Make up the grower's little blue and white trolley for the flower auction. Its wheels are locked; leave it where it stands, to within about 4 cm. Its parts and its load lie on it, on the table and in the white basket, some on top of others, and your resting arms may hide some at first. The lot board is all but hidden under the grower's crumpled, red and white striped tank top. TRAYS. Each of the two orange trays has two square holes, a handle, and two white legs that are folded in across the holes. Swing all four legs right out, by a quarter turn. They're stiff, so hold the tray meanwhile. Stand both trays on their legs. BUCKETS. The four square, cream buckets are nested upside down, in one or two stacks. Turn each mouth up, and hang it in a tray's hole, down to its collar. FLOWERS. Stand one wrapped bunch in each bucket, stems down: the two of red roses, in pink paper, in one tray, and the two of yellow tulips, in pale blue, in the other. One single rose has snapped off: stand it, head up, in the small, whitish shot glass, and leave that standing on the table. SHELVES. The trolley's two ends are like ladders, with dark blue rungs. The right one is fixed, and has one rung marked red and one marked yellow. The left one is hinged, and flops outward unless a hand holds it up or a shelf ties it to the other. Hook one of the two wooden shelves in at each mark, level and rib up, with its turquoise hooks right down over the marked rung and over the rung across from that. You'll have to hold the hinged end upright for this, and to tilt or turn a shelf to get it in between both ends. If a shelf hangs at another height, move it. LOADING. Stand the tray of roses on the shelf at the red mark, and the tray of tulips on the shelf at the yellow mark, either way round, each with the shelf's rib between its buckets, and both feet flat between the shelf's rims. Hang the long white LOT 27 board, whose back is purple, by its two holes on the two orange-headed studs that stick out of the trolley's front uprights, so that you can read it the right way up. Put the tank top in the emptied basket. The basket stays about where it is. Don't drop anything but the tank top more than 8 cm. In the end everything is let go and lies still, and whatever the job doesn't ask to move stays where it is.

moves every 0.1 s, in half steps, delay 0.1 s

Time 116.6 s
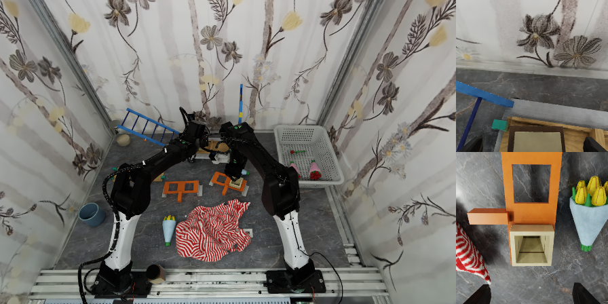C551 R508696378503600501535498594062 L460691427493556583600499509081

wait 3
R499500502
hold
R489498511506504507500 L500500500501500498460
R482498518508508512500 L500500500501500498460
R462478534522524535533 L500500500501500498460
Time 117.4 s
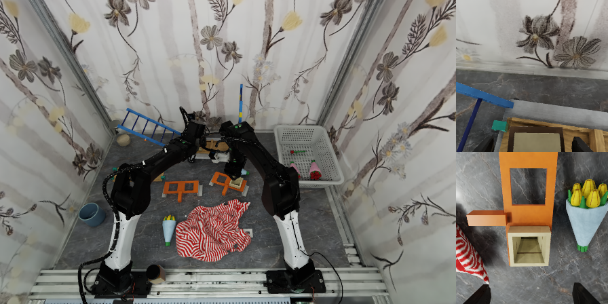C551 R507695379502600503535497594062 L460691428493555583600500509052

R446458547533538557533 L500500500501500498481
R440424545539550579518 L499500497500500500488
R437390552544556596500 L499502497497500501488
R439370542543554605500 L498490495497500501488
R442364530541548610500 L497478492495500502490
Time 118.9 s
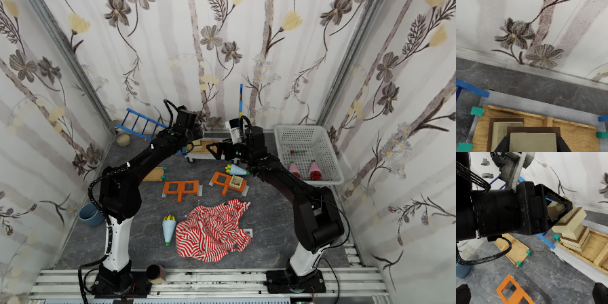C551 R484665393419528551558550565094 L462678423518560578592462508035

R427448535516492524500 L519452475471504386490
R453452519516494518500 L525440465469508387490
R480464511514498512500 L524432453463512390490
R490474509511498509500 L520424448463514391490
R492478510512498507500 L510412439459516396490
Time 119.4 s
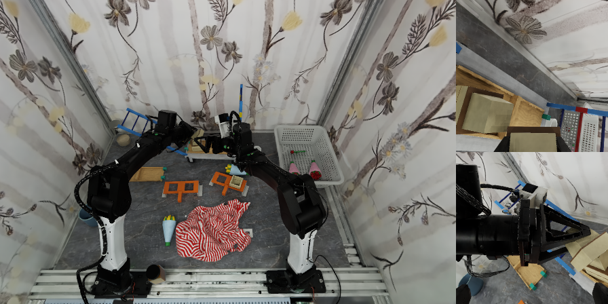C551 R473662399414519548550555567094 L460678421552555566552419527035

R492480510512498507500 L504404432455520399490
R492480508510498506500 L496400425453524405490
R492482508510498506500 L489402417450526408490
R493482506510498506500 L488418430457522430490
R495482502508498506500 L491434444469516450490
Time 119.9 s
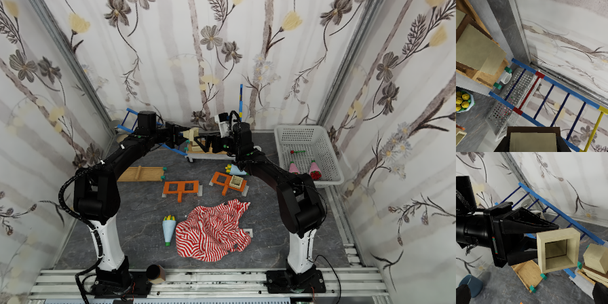C551 R473662400414518548549554568094 L455670414580535549504416553035

R497484501507500505500 L502446460484512470490
R498490499 L506456466492510482490
R498494499 L508460471498508488490
L506462474503506493490
L505464476505506493490
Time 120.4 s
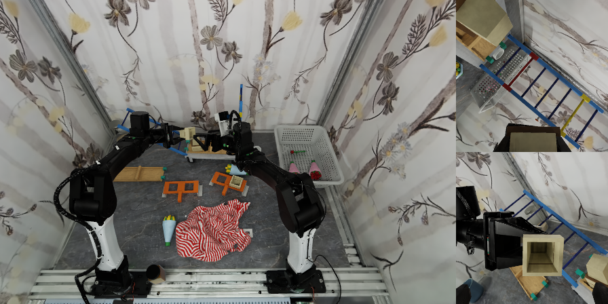C551 R472659400414513549548553570094 L453667411586528543494423563035

R499504497 L505464478504506495490
R501504498 L503468482504504495490
L503478488
R502504501 L500494494
R502504501 L500506500
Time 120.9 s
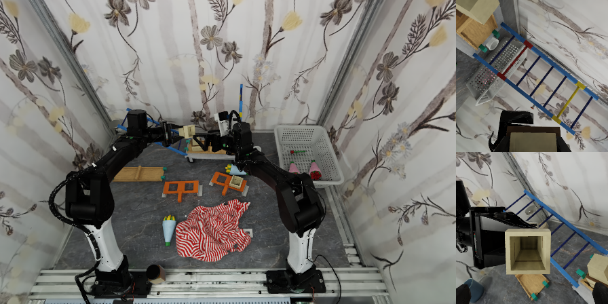C551 R472659400414513548548553570094 L453661409587524542493421561035

R502504501 L499512502
R502504501 L499510502
R502504501 L499510502
R502504501 L498510504
R500504500 L498508504
L498508504
R501504498 L501508503
R501504498 L501506503
R501504498 L499508502
L498506504
L498506504
L499506502
L499506502
L499506502
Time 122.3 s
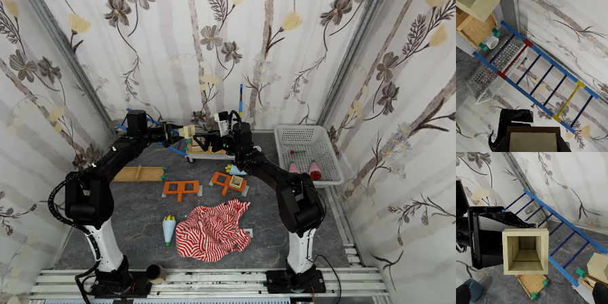C551 R472660400414514548548553570094 L453661408588524542493421561035

L499506502
R487502505 L499506502
R474502511499502497500 L499506502
R452502521 L499506502
R437498532 L499506502
R437498537 L499506502
R446498536 L502504501
R464496530502502501500 L500502500
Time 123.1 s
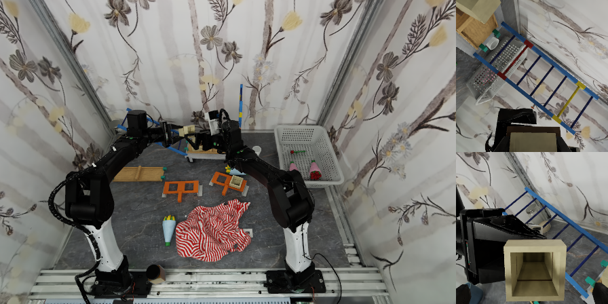C551 R462661403413515548548553570094 L453662408587524542493421561035

R477492525
R489492517
R493490512
R494490510
R494490510
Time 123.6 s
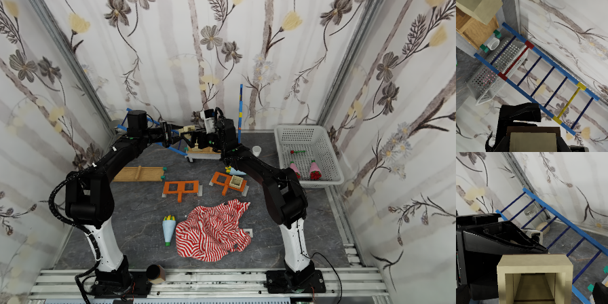C551 R459661405414516548549553569094 L453662408587525542493422562035

R494490510
R494490510
R495492507
R497496503
hold
hold
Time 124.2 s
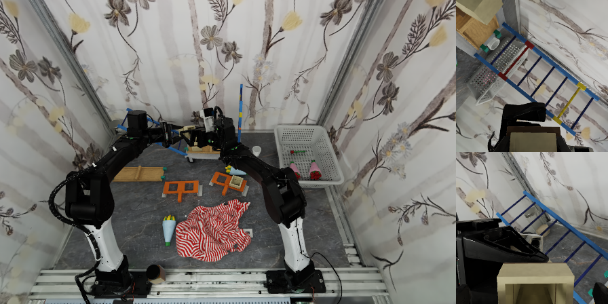C551 R458660406414515549549552570094 L453662408587525542493422562035

R500498500502500501460
R500498500502500501460
R500498500502500501461
R500498500502500501482
R499496497502498501489
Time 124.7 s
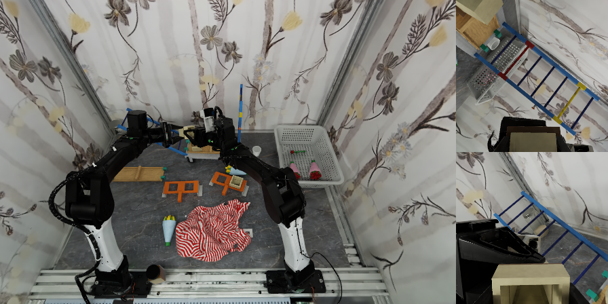C551 R459661407415515550550552569050 L453662408587525542493422562035

R499496497502498501489
R499496497502498501489
R499496497
R499496497
R499496497
R499496497
R499496497
R499496497
R499496497
R499496497
R499496497
R499496497
R499496497
R499496497
R499496497
R499496497
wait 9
L499500497500502500518
L496502494498502499518
R502508501499502497490 L475496481497504501513
R508524508492508492490 L457492469496504500500
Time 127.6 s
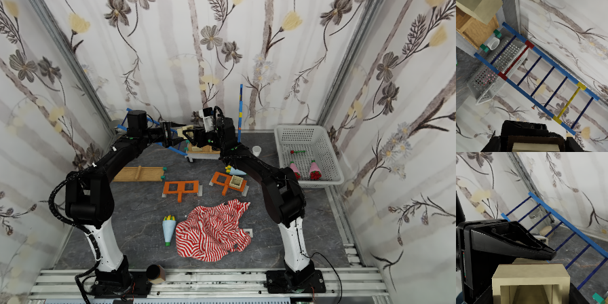C551 R457659405412512546546551573049 L453662408587525542493422562052

R518562514485512472490 L436484461
R527596518481514453490 L429470453503504499500
R543628516480512422490 L454462459507506499500
R560644516482510402490 L481464466509506499500
R584662496483500385490 L502476475507508499500
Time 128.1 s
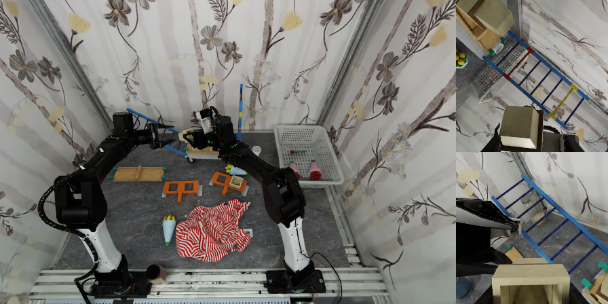C551 R458664405415528545553543573049 L441661406586526544491423563052

R605682470477490373490 L509484478504508500500
R630684433467476370490 L508488480504508500500
R646670405462466367490 L508486480504508500500
R659640384460458377490 L508486480504508500500
R663612373459452385490 L508486482503506499500
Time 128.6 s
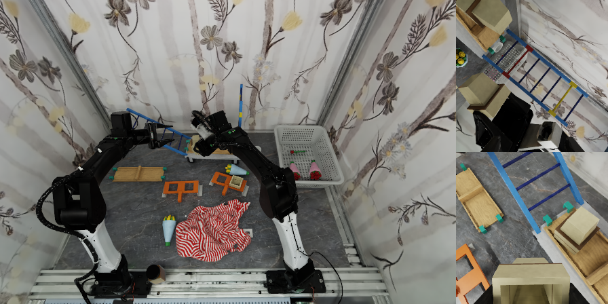C551 R469680400441573534558508581049 L440660405586526544491423563052

R645594391464456405490 L505488487
R624582415471460423490 L505492493
R593592443477476445490 L503500497
R571600464482490460490 L502504501
R561592469481500468490 L502504501
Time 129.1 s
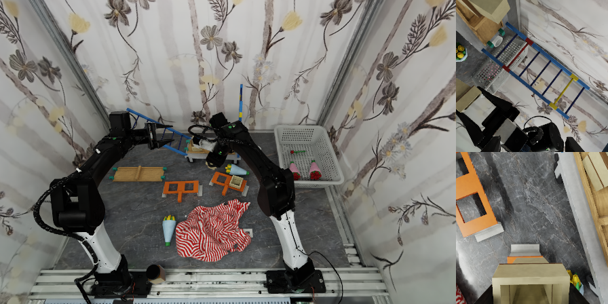C551 R483690388466593517535496593049 L441658403587524542492422562052

R555562471483504473490
R550528479488504478490
R548522479489506478490
R549522477487506479490
R549522477487508479490
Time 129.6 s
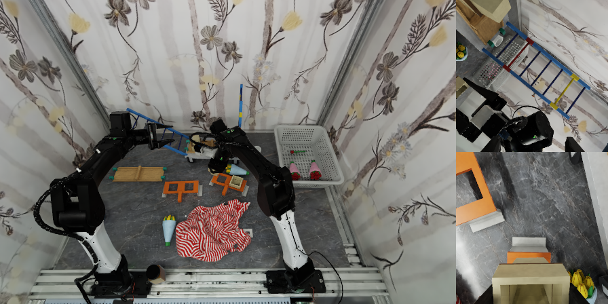C551 R484697387469594513533497594049 L441658403588525542493422562052

R549522475487508479490
R549522475485508479490
R547520476486506481490
R535512478489506485490
R524508479489504489490
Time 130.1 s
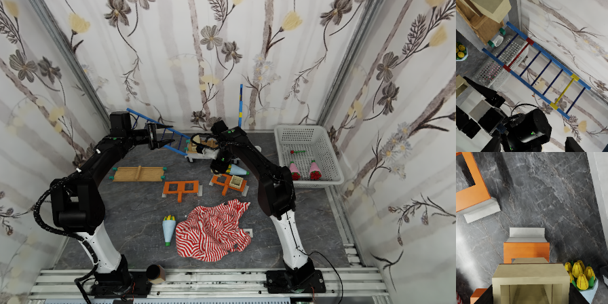C551 R488699387475596512534497594049 L441658403588525542493422562052

R512504481492502492490
R505498487
R498496495
R496496498
R496494500
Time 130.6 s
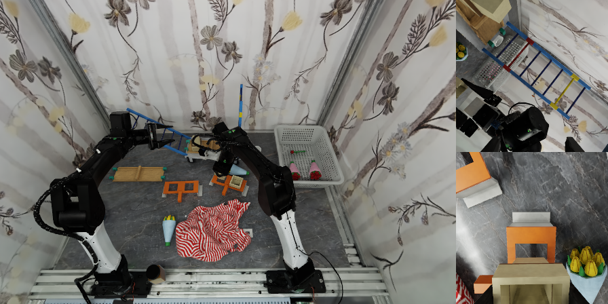C551 R491700384480598508535499593049 L441658403588525542493422562052

R495494502
R495494502
R497494503
R497494503
R497494503
R497494503
R497496503
R497494503
R497494503
R497496503
R497496503
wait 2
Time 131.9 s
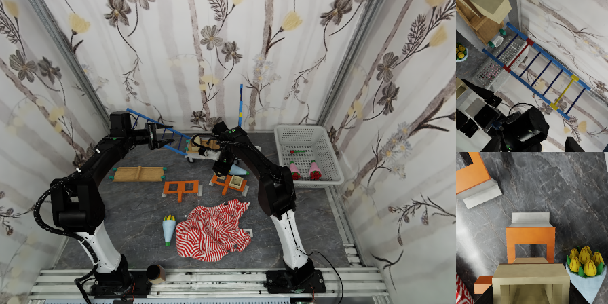C551 R491700384480598509536499593049 L441658403587525542492422562052

hold
R497506503504500502490
R494512508507500503490
R497520503
R501530492501500498490
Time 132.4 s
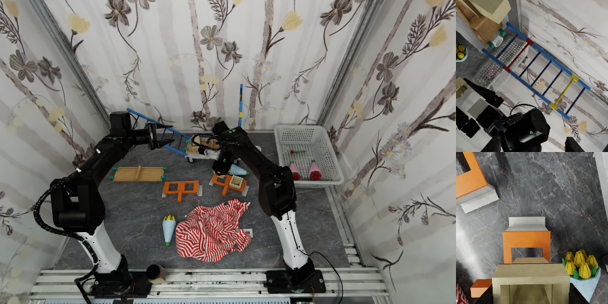C551 R490699386478597512536497593049 L441658403587525542492422562052

R501528492
R500522494
R500516494
R501518492
R502518490
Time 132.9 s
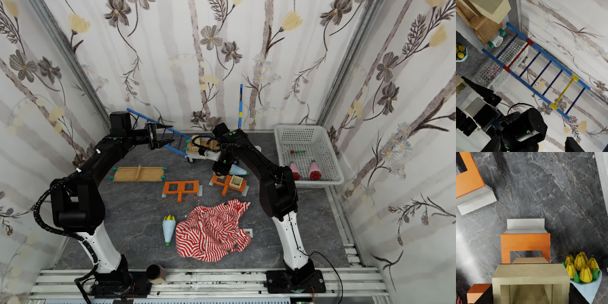C551 R490701386477597513536496593049 L441658403587525542492422562052

R504518491
R504514491
R503508497
R504504500
R503504499
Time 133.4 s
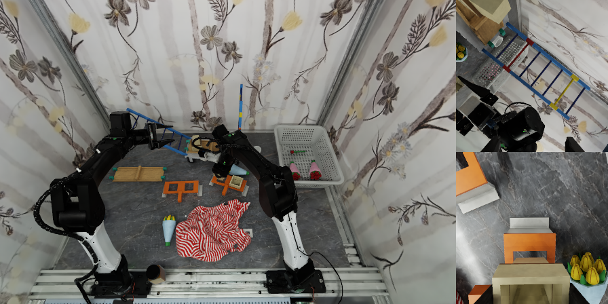C551 R490702385478597511536497593049 L441658403587525542492422562052

R503504499
hold
hold
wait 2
R498502504501500503490
R497506507505500504490
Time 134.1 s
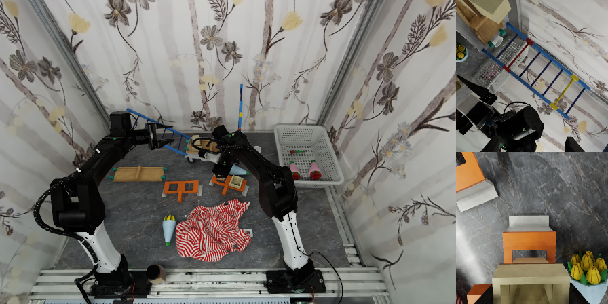C551 R491703385479597511536497593049 L441658403587525542492422562052

R495518507
R495524507
R494532508
R494538508
R496538505
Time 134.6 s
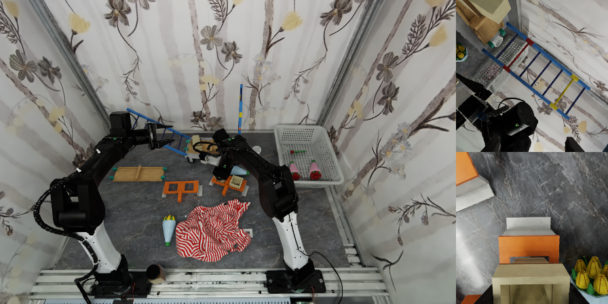C551 R491708384479597512536496593049 L441658403587525542492422562052

R496536505502500501490
R497522503
R497512503500500500490
R499510502
R499506502
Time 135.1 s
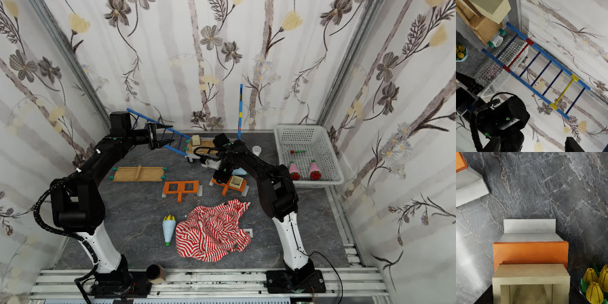C551 R491713384479597512536496593049 L441658403587525542492422562052

R499506502
R499506502
R499506502
R499506502
R500506500
R500506500
R499506502
R499506502
R499506502
R500506500
R501508498
R501508498
R500506500
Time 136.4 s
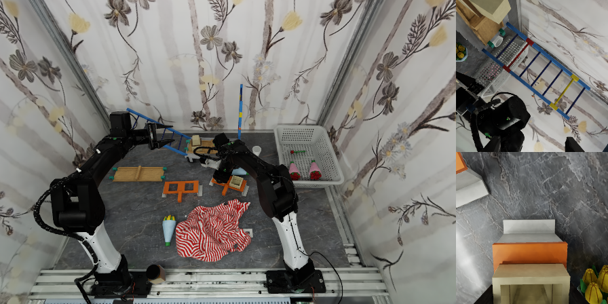C551 R491713384479597512536496593049 L441658403587525542492422562052

hold
hold
hold
R500502500 L502520516506494518500
R501502498 L507538531511486535500
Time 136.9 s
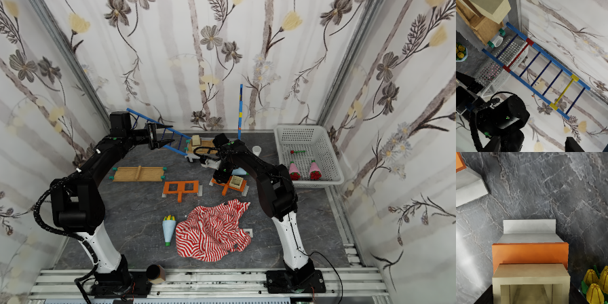C551 R491714384479597512536496593049 L441658403587525542493422562052

R504500495498500499514 L519560549523482564529
R506498492496500498514 L529570562533482587529
R515476485494500498511 L527572559540488603515
R523454477493500497500 L520570552542492613500
R531414478496500500500 L505564539539498616500
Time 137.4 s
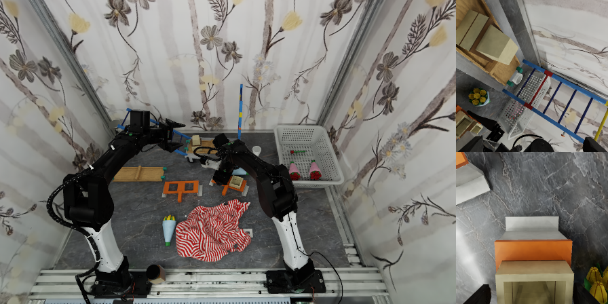C551 R491714383480597510536498593062 L451669409570548552522416549080

R536380482501502503500 L493556532537502619500
R567356495510514513500 L486542522533506618500
R595342505518526520500 L481530514530510616500
R627348501521536524500 L478516506525512617500
R643370490519544523500 L475506503523514618500
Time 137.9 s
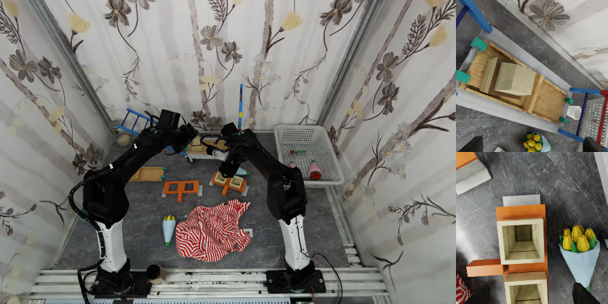C551 R502696384478596515544496590062 L460678412535571562574439528080

R622408477511538520500 L480496500522516613500
R593432474510530517500 L484490498519518610500
R547458481505516513500 L482504516515514584500
R516476483505506509500 L480520537510510558500
R500482489503500508500 L472526541504502536500
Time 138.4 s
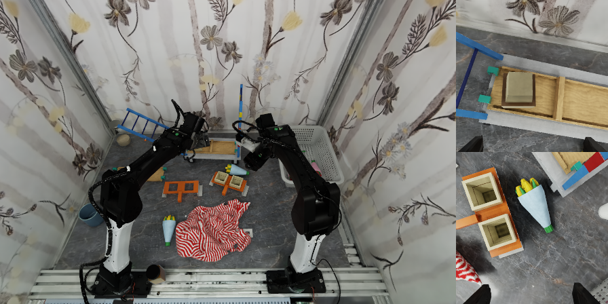C551 R524681382476593527564495577062 L465681411504573569599486509080

R498484488504500506500 L469524539503498523500
R498482490504500506500 L473502530505496515500
R498482490504500506500 L476482522507496509500
R499482493505500504500 L479474519508496506500
R498484495505500504500 L480478518508496506500
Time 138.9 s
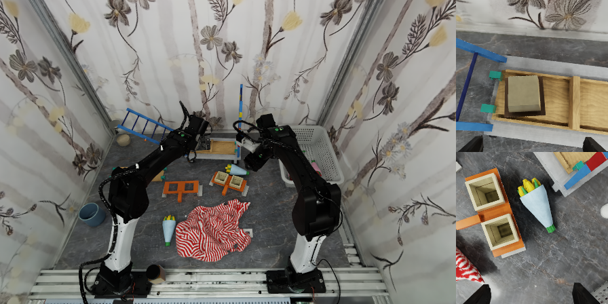C551 R524681381474593527564496577062 L464687413498574567600496507080

R499492497 L480480518508496508500
L480480518506496507500
R499504502 L481482514507496505500
L487490510503496503500
L493504501
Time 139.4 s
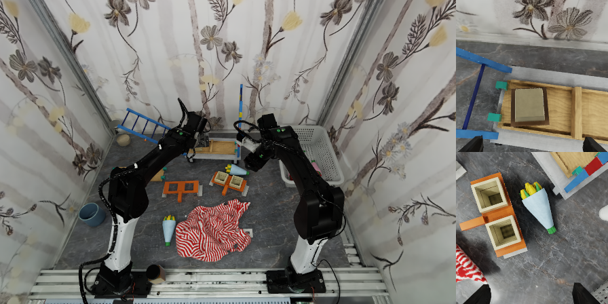C551 R523679381473592528564495577062 L462684416496571570600498508080

L499504497
L502506496
L502506496
L503506497
L503504497
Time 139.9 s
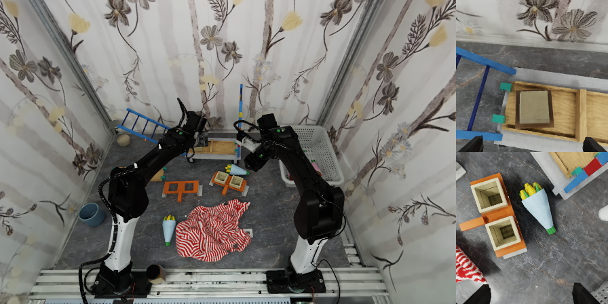C551 R523679381473592529564495577062 L461684416495571570600499509080

hold
hold
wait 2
L502510512503498499500
L502520522503496499500
L502538538503494499500
